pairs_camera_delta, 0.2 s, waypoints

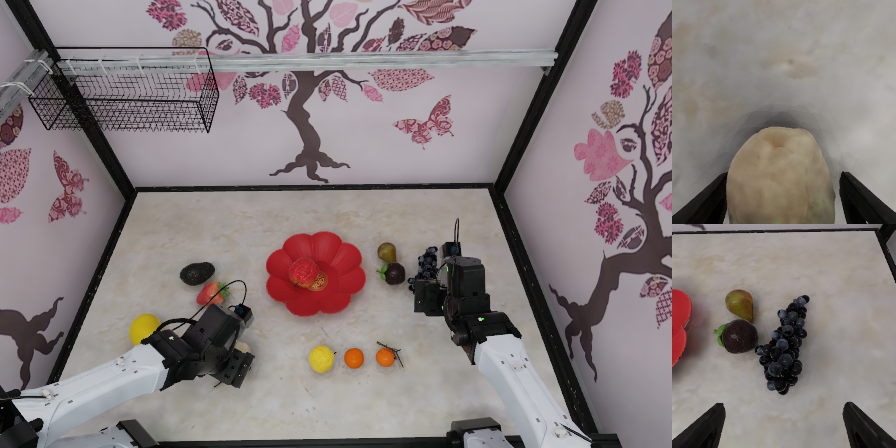R 226 138 854, 0 -13 99, 100 -1 0, 87. L -224 295 863, 16 32 93, 89 35 -28, 77. Camera 889, 0 -64 -77

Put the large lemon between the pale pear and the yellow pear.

R: position x=+0 y=+0 z=+0 rotation rx=+0.0 ry=+0.1 rz=+0.0 grip=+1 | L: position x=-9 y=-25 z=-42 rotation rx=-0.8 ry=-2.0 rz=-3.2 grip=+17
